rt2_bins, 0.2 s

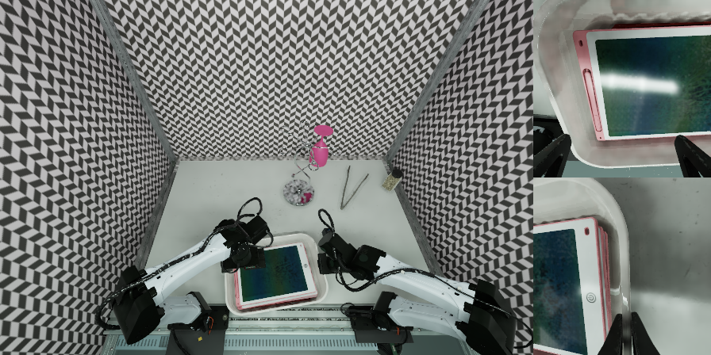R 164 -122 74, 30 27 -92, 13 -96 -24, 8. L 137 147 124, -2 -4 -100, 12 -99 4, 92. Camera -108 69 910, 63 1 -78, 0 -100 -1

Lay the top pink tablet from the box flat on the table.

0 128 128 128 128 128 128 255 124 131 125 129 128 131 0
